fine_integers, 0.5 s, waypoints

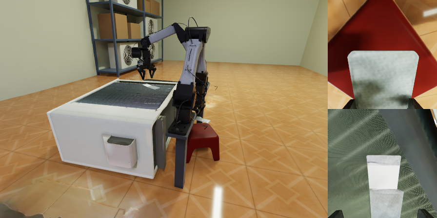R 396 -212 392, -2 0 -100, -45 -89 1, 77. L -11 -1 234, -1 3 -100, -26 -97 -2, 55. Camera -136 929 664, 31 -87 -39, -94 -33 0
39612,-21191,39238,30486,-7252,-262,7702,-1066,-119,23397,-30895,4024,199,5485

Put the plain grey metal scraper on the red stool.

39759,-20957,39178,30526,-7279,-207,7610,-1123,345,22199,-30897,3991,102,4384
